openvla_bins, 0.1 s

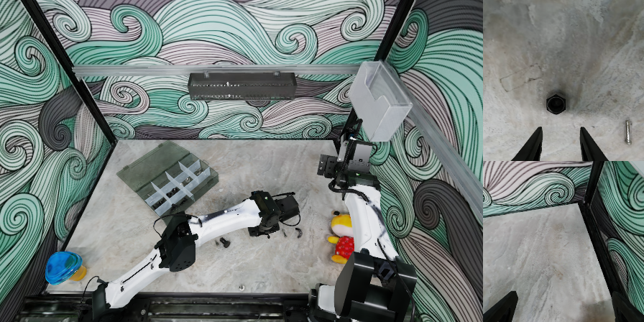R 325 12 799, 16 -17 97, 98 16 -14, 92. L 66 241 865, -4 40 91, 98 -17 12, 37. Camera 866, -1 -64 -76

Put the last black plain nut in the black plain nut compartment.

128 128 128 128 128 128 255 128 128 128 128 128 128 103
